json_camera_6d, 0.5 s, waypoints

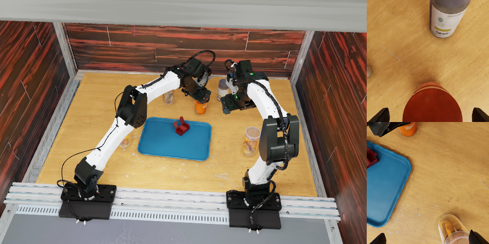R 201 -54 1258, -12 33 94, 95 -22 20, 83. L 79 -122 1470, 38 25 89, 74 50 -46, 82. Camera 1093, 1 -68 -73
{"right": {"position": [0.201, -0.054, 1.258], "rotation": [-0.276, -0.919, 0.282, 0.953, -0.224, 0.204], "gripper": 0.083}, "left": {"position": [0.079, -0.122, 1.470], "rotation": [0.560, -0.829, -0.010, 0.735, 0.502, -0.455], "gripper": 0.082}}

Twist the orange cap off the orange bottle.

{"right": {"position": [0.201, -0.054, 1.258], "rotation": [-0.276, -0.919, 0.281, 0.953, -0.224, 0.204], "gripper": 0.082}, "left": {"position": [0.083, -0.119, 1.477], "rotation": [0.553, -0.833, -0.009, 0.741, 0.497, -0.451], "gripper": 0.062}}
